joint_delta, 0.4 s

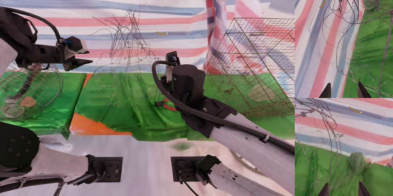R joints 32 69 47 -1 27 -2, 364 -87 244, 94 6 -33, 14 -97 21, 37. L joints 22 100 99 -56 52 95, 430 264 283, 62 -59 -52, -75 -25 -61, 34. Camera 64 10 549, 51 -1 -86, -1 -100 1

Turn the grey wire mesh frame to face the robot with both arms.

R302497476488120388496 L526249198667424249493
